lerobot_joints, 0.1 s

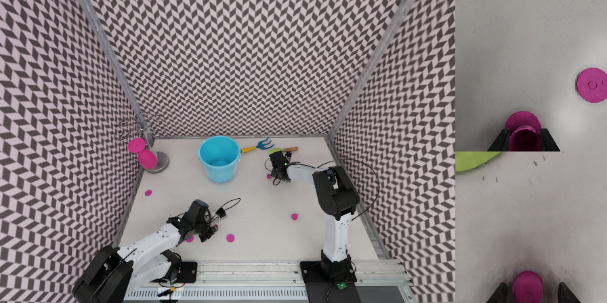R joints 20 119 73 -18 24 39, 454 -214 18, 50 -25 -83, -43 -90 2, 44. L joints -33 61 18 -18 13 24, 168 145 33, 25 -46 -85, -87 -49 0, 26. Camera -102 65 887, 64 2 -77, 0 -100 -2
{"right_j1.pos": 19.6, "right_j2.pos": 118.7, "right_j3.pos": 72.8, "right_j4.pos": -18.4, "right_j5.pos": 24.1, "right_j6.pos": 39.3, "right_grip.pos": 47, "left_j1.pos": -33.5, "left_j2.pos": 60.6, "left_j3.pos": 18.3, "left_j4.pos": -18.1, "left_j5.pos": 13.2, "left_j6.pos": 23.8, "left_grip.pos": 27}

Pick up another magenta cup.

{"right_j1.pos": 19.5, "right_j2.pos": 118.7, "right_j3.pos": 73.1, "right_j4.pos": -17.2, "right_j5.pos": 23.8, "right_j6.pos": 38.7, "right_grip.pos": 40, "left_j1.pos": -33.4, "left_j2.pos": 61.5, "left_j3.pos": 17.4, "left_j4.pos": -15.8, "left_j5.pos": 12.8, "left_j6.pos": 22.6, "left_grip.pos": 20}
